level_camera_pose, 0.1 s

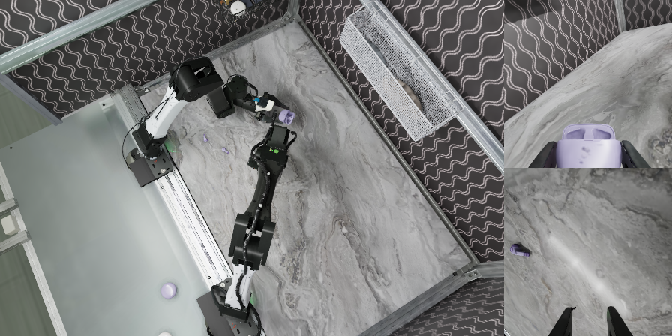R 23 1157 388, -21 93 29, 91 30 -30, 27. L 107 1161 562, 93 6 -37, -38 28 -88, 49. Camera 1238, 0 95 30, 100 0 0
R506789347479593529591530470027 L527790391593506463462528412049

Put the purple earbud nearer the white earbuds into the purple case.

R501789351472591530596530498031 L527790391593506463462528412006
